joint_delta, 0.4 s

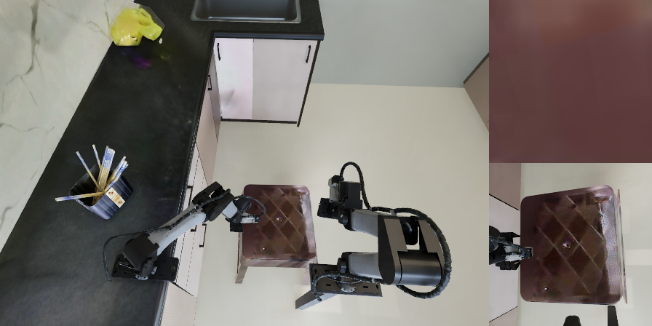R joints 1 77 14 5 -12 8, 253 -272 -5, 52 21 -83, 0 -97 -24, 0. L joints -39 200 120 6 -1 54, 339 45 -427, 22 -15 -96, -97 2 -23, 93. Camera -158 -16 907, 54 4 -84, 6 -100 -1

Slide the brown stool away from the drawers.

R500500500501500500500 L478511553493524474500
